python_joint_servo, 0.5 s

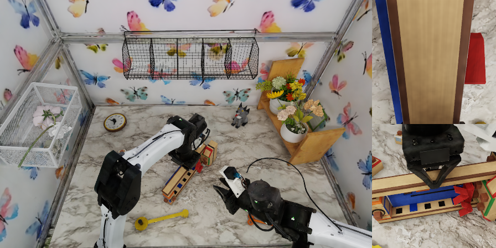R joints 55 51 29 -2 13 6, 200 -51 183, 65 63 -42, 69 -72 0, 34. L joints -38 114 100 -72 3 -2, 308 60 117, 4 -6 -100, -60 -80 2, 31. Camera -120 62 867, 65 0 -76, -1 -100 0
right.servo_j([0.964, 0.892, 0.501, -0.041, 0.227, 0.104])
right.gripper.move(0.034)
left.servo_j([-0.667, 1.995, 1.741, -1.258, 0.047, -0.026])
left.gripper.move(0.031)

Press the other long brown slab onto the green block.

left.servo_j([-0.669, 1.990, 1.710, -1.230, 0.046, -0.031])
left.gripper.move(0.015)
